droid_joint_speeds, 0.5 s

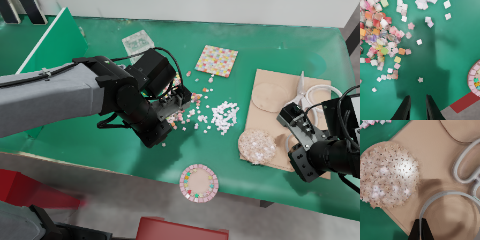R joints 20 82 39 -22 -6 -18, 274 -183 43, 34 25 -91, 64 -77 2, 4. L joints -32 95 62 -47 3 10, 271 137 66, 12 -12 -99, -67 -74 1, 22. Camera 54 -4 566, 46 17 -87, 18 -98 -10

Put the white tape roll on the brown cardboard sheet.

[0.00, -0.01, -0.01, 0.01, 0.00, 0.01, 0.75, -0.01, 0.02, -0.02, 0.04, 0.00, 0.00, 0.76]
